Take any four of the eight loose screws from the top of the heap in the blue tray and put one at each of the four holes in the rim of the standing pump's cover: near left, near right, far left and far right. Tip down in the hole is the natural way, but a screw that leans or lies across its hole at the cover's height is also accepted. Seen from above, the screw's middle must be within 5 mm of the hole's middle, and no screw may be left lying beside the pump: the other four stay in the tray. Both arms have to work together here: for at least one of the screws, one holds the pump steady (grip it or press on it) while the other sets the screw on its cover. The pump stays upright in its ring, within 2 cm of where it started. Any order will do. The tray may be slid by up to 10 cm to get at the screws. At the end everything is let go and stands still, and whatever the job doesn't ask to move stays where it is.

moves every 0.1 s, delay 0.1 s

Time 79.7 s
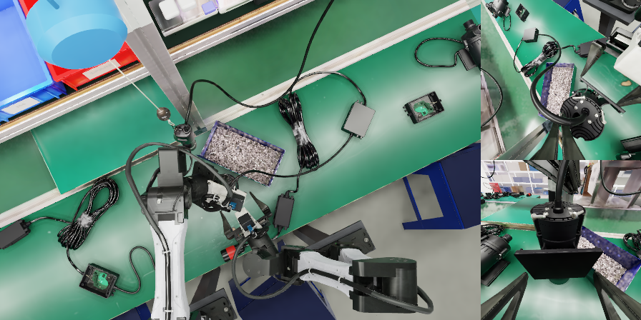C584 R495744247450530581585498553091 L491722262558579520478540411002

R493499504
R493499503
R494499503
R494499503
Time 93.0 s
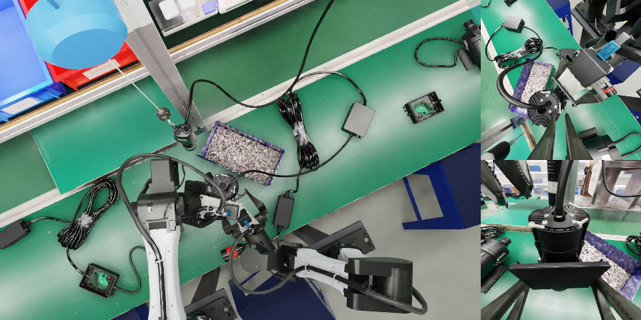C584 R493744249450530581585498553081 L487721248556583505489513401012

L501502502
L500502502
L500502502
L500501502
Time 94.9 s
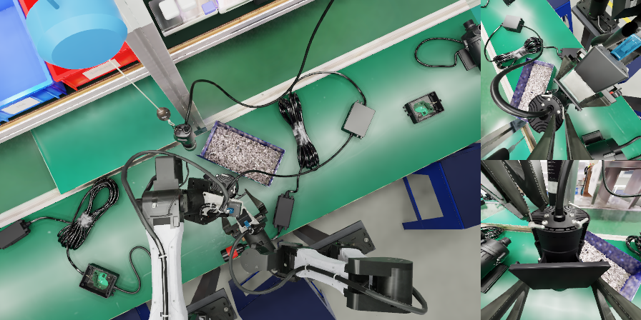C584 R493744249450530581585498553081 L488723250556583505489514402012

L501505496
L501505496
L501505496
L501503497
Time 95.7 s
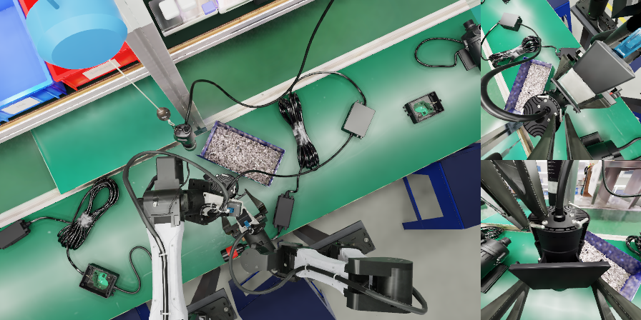C584 R493744249450530581585498553081 L488725249557582504489512401012

hold
L500499499
hold
L499500499
hold
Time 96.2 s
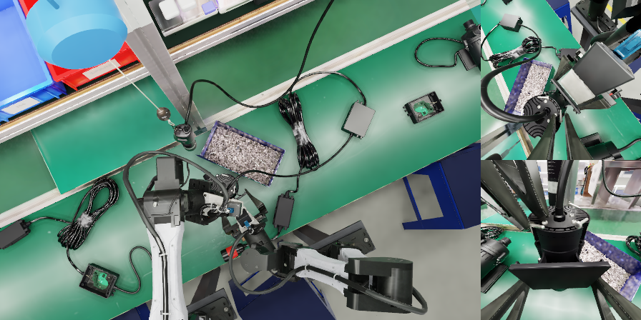C584 R493744249450530581585498553081 L489725249557582504489512401012

hold
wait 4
L499500500500500501495
L499500500500500501495
hold
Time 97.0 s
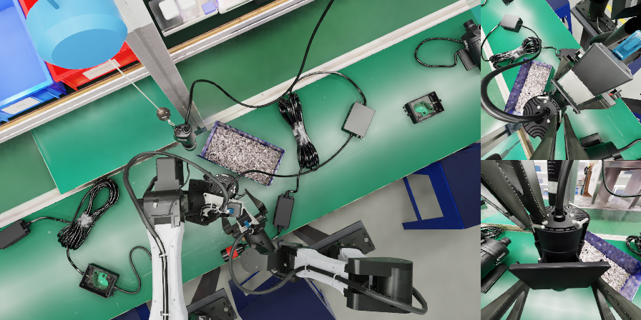C584 R493744249450530581585498553081 L489725249557582504489512401006

hold
hold
hold
L499501500500500501496
hold
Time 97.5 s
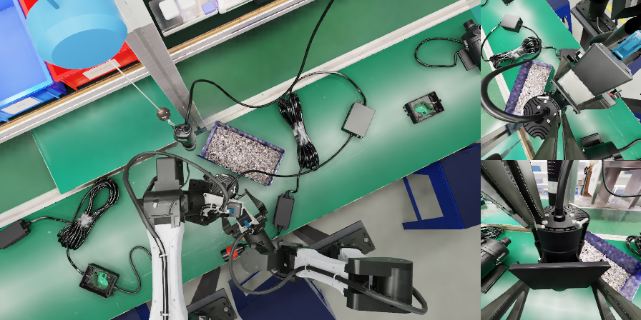C584 R493744249450530581585498553081 L489725249557582504489512401003

hold
hold
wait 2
L500501500500500500514
L500501500500500500506
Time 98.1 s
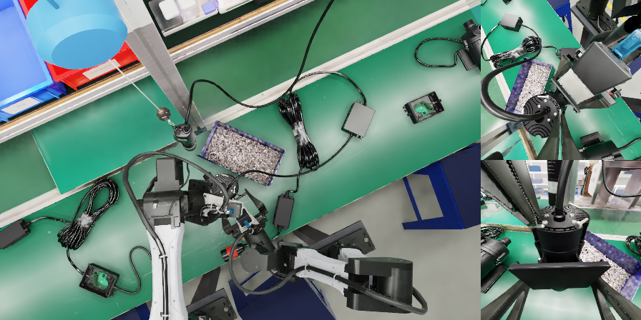C584 R493744249450530581585498553081 L488725249556583504489513401002

hold
hold
hold
hold
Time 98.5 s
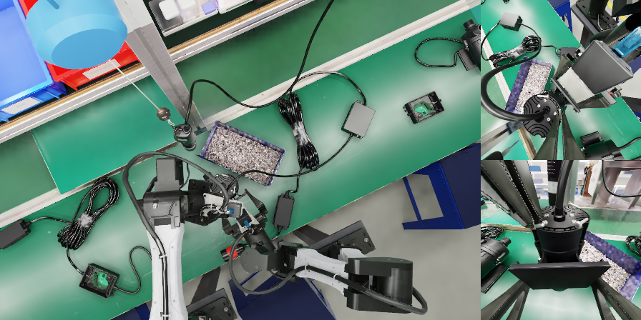C584 R493744249450530581585498553081 L488725249556583505489513401003

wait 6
L501500500500500499505
L501500500500500499505
hold
hold
hold
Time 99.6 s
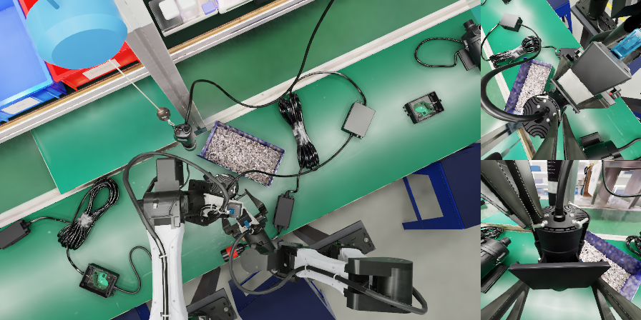C584 R493744249450530581585498553081 L488725248557582504489512401005

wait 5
L500500501500500500505
L500499500500500500505
hold
L501498501
L502498501
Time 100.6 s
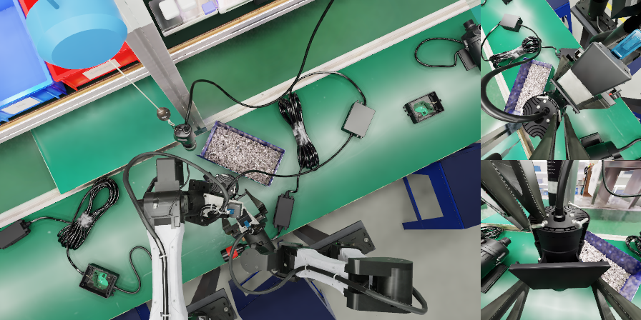C584 R493744249450530581585498553081 L488725248557582504489512401009

L504498501
L505499501
L505499500
L503499500
L502499499
L502499499
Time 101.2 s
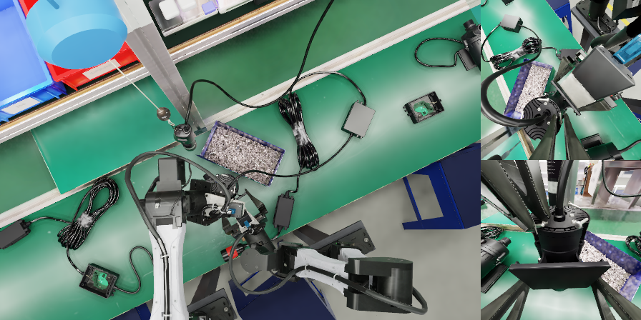C584 R493744249450530581585498553081 L489725249557582504489513401009

L502499499
hold
hold
hold
hold
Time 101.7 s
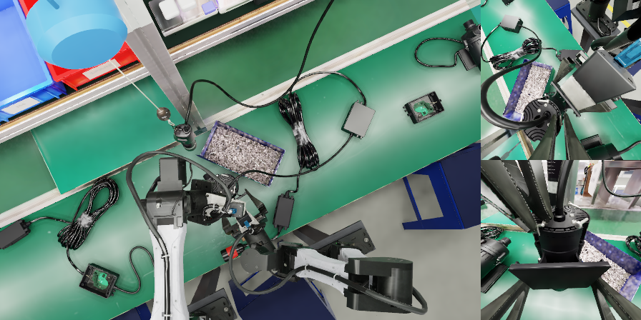C584 R493744249450530581585498553081 L490725249557582504489512401009

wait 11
L499500501500500500491
L500500501500500500491
hold
hold
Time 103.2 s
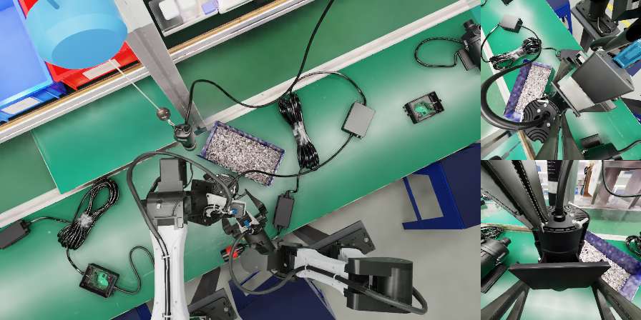C584 R493744249450530581585498553081 L490725249557582504489512401002

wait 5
L500498501
L500497501
L500495502
L500494502
L500495502500500503500
L500496502500499506500
L500498503499499511500
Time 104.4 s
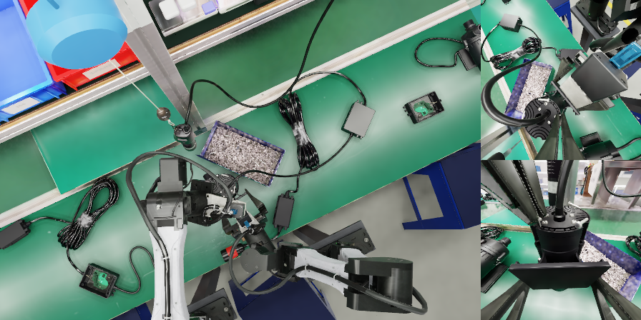C584 R493744249450530581585498553081 L490724249555584504489513401002

L499498503498498514500
L497499504497497516500
L495502504497496517500
L495505504496496515500
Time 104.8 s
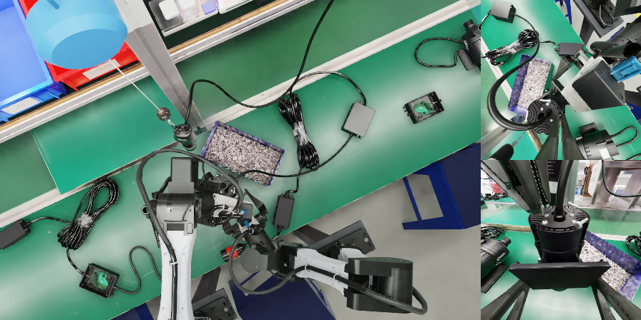C584 R493744249450530581585498553081 L490722249543590504487511401002

L495506504496497512500
L495505504497497508500
L496505504498498504500
L498504503
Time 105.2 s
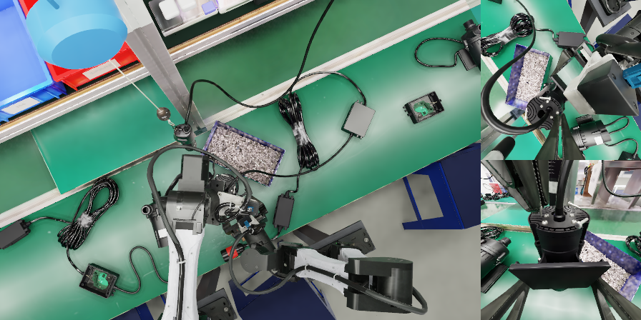C584 R493744249450530581585498553081 L489722249532595503489507401002

L499503503
L500503503
L500503502
hold
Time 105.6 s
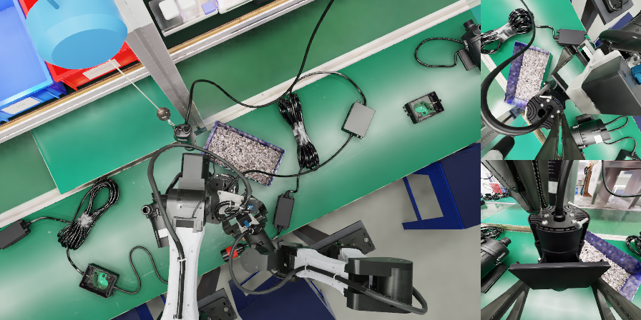C584 R493744249450530581585498553081 L489723250531595503489506401002

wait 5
L501501499
L501503498
L501504498
L501505496
L501505496
L501504497
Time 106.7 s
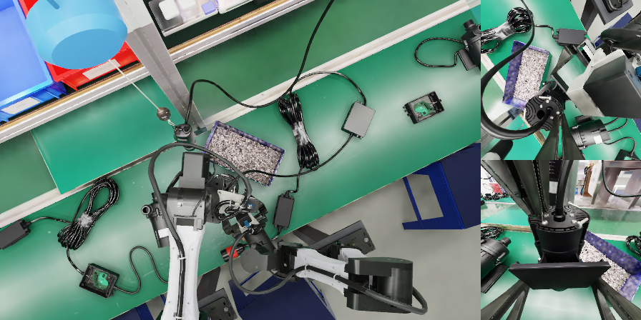C584 R493744249450530581585498553081 L489724249531595502489505401002

L502503498
L502503498
L501501497
L501499497
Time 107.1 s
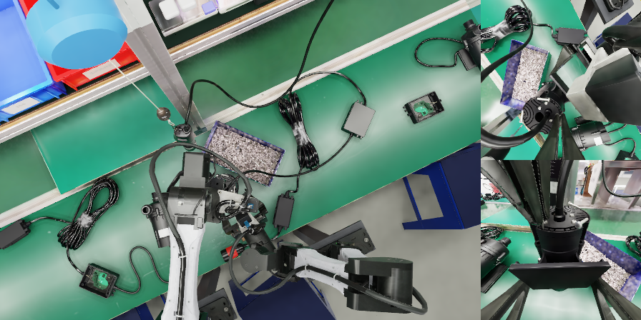C584 R493744249450530581585498553081 L489725249531595501490505401002

L501499497
L501499498
L501499498
hold
